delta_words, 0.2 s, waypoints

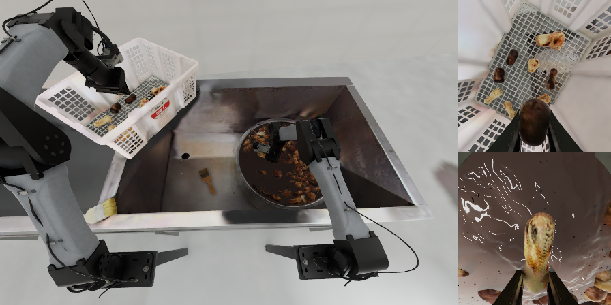R 242 845 405, 1 100 -1, 41 1 91, 32. L -365 420 457, 2 94 33, 100 0 -5, 32. Camera 564, 1 88 47, 100 -1 0

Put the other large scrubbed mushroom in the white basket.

R up 12 away 1 tipaway 0 close 2 L right 10 up 18 near 1 tipaway 1 cw 1 close 2
